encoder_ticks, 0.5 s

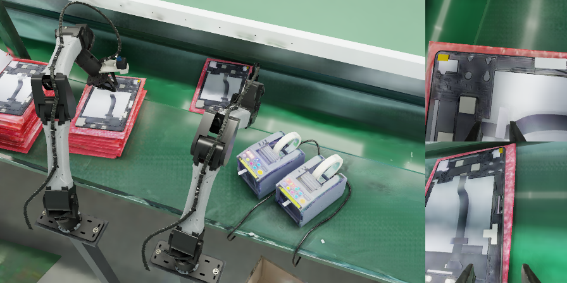R joints -3 132 91 1 -20 3, 600 -168 49, 74 30 -61, 17 -95 -26, 43. L joints 18 135 130 -85 29 91, 458 253 128, 15 -46 -88, -96 -29 -2, 27. Camera -379 -421 1203, 55 21 -81, 33 -94 -1
2011,3553,3081,2060,1821,2081,43,2251,3578,3523,1082,2373,3087,27

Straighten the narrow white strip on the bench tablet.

2013,3554,3075,2064,1820,2082,44,2251,3575,3519,1072,2368,3086,26
